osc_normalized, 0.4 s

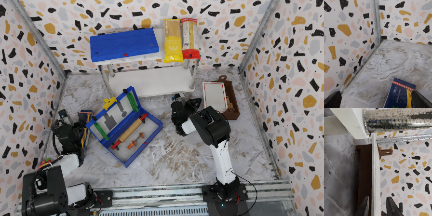R 458 -246 76, 66 -75 -7, -4 -13 99, 25. L 349 412 143, 89 41 -21, 40 -91 -7, 95. Camera -121 -12 949, 53 -3 -85, -5 -100 0

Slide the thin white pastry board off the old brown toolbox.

[-0.061, -0.052, -0.094, -0.100, 0.114, 0.029, 0.45, 0.000, 0.000, 0.000, 0.000, 0.000, 0.000, -1.00]
